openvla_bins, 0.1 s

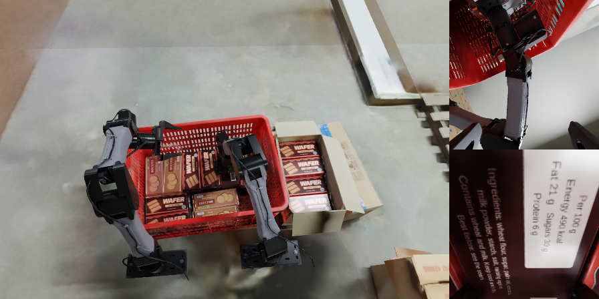R 20 106 1223, 1 48 88, 99 -12 5, 82. L -168 -28 923, 90 1 43, -2 -100 7, 91. Camera 1294, -1 -47 -88

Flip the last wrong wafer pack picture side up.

129 128 128 127 129 128 212 128 128 128 128 128 128 255
